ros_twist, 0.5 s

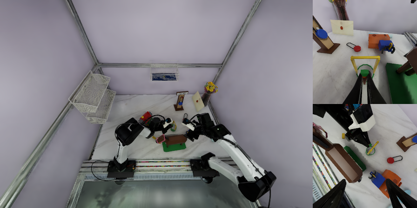R 197 -180 191, 38 41 -83, 83 -55 11, 85. L 292 -81 79, 28 -90 -33, -96 -29 -1, 11. Camera -125 63 892, 63 -2 -77, -1 -100 1

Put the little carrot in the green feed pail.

right_twist: {linear: {x: 0.000, y: 0.000, z: 0.000}, angular: {x: 0.00, y: 0.00, z: 0.00}}
right_gripper: {position: 0.085}
left_twist: {linear: {x: 0.008, y: -0.025, z: -0.017}, angular: {x: 0.00, y: -0.01, z: -0.01}}
left_gripper: {position: 0.000}
